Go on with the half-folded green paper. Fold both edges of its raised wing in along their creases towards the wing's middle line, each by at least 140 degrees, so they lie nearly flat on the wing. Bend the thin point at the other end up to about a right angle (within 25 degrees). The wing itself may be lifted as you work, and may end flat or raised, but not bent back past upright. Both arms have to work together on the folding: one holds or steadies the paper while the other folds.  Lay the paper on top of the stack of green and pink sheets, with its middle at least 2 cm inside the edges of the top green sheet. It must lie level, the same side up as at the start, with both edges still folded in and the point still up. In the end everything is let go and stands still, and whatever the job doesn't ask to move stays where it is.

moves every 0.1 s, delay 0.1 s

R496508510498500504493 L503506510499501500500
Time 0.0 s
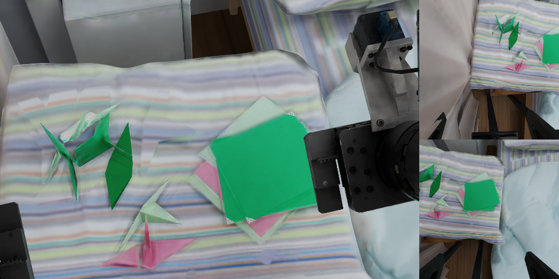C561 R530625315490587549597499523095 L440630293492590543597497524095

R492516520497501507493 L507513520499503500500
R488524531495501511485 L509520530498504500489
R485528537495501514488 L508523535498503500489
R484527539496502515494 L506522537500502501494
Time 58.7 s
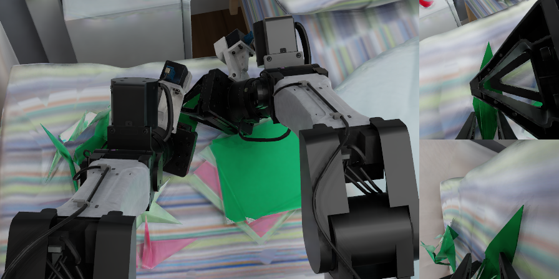C561 R484698372424561523563578502033 L483700364524573564594499465027

R503507496497501498500 L501496501
R503507496497501498500 L500496500
R502507495497501498500 L500497500
R502507495497501498500 L500497500
R503507496497501498500 L500497500
R502507496497501498500 L500497500
R502507495497501498500 L500497500
R502507495497501498500 L500497500
R502507496497501498500 L500497500
R503507496497501498500 L500498500
R502507496497501498500 L500498500
R502507496497501498500 L501497501
R502507496497501498500 L502497502
R503507496497501498500 L502497502500500500488
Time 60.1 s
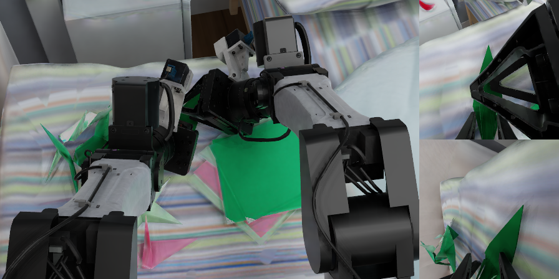C561 R484698372424561523563578502033 L483700364524573564594500465027

R502507496497501498500 L502498501500500500488
R502507496497501498500 L501499500500500500494
R503507496497501498500
R503507496497501498500
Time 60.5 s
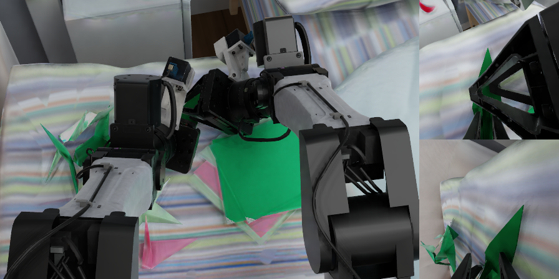C561 R484698372424561523563578502033 L483699365524572565594501465016

R502507495497501498500
R502507496497501498500 L500502500
R503507496497501498500 L500504499
R503507496497501498500 L500506499
R502507496497501498500 L500507499
R502507496497501498500 L500507499
R502507496497501498500 L500507499
R503507496497501498500 L500508499
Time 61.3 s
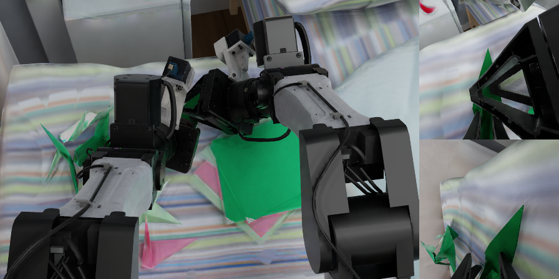C561 R484698372424561523563578502033 L483699365524572565594501465016

R503507496497501498500 L500508498
R502507496497501498500 L500508498
R502507495497501498500 L500509497
R503507496497501498500 L500509497
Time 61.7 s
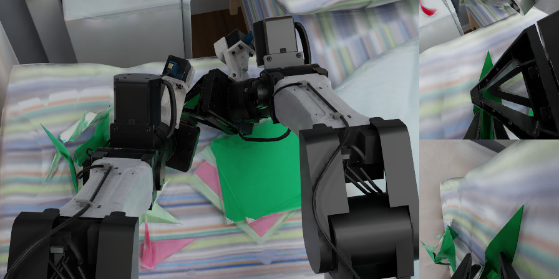C561 R484698372424561523563578502033 L483699366524571566594501465016

R503507496497501498500 L500509497
R502507496497500498500 L500508498
R502507496497501498500 L500507498
R503507496497501498500 L500507498
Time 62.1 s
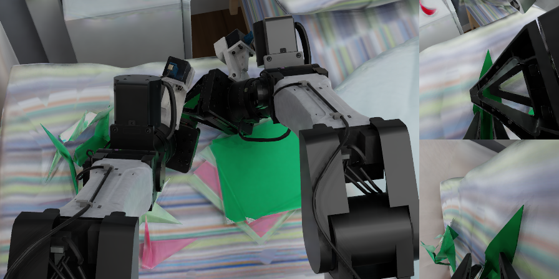C561 R484698372424561523563578502033 L483699365524571566594501465016

R503507496497501498500 L500506498
R503507496497501498500 L500504498
R502507496497501498500 L500503499
R502507496497501498500 L500502499
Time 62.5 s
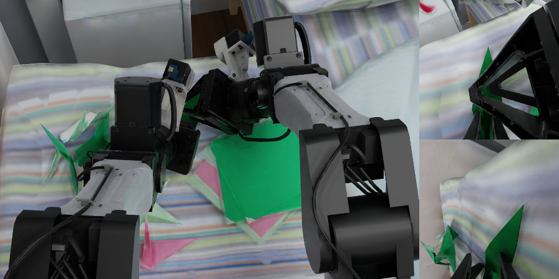C561 R484698372424561523563578502033 L483700365524572565594501465016

R503507496497501498500
R502507496497501498500
R502507496497501498500
R502507496497501498500 L501501499499500499485
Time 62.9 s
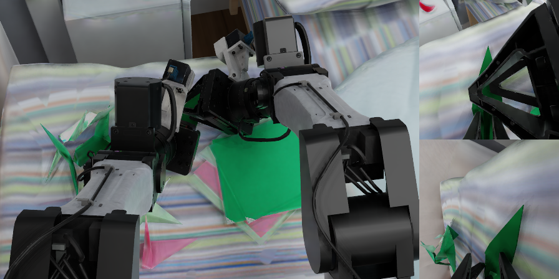C561 R484698372424561523563578502033 L483700365524572565594501465016

R503507496497501498500 L501501499499500499485
R503507496497501498500 L503504499498501499495
R502507496497501498500 L503507499
R502507496497501498500 L502506500
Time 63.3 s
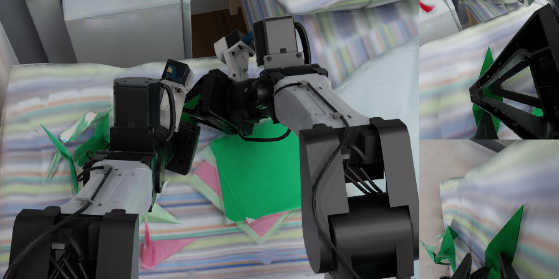C561 R484698372424561523563578502033 L483701365524572566594500465000

R502507496497501498500 L502506500
R502507496497501498500 L502506500
R502507496497501498500 L502506500
R502507496497501498500 L502506500
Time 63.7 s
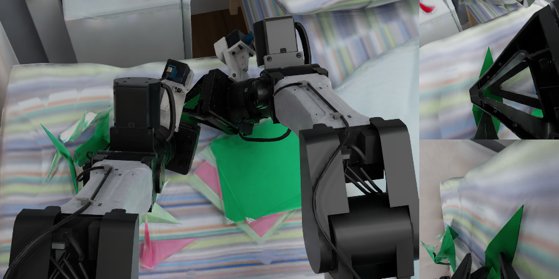C561 R484698372424561523563578502033 L483701366524571566594500465000

R502507496497501498500 L502506500
R503507496497501498500 L501506498
R502507496497501498500 L501506497
R502507496497501498500 L501506497
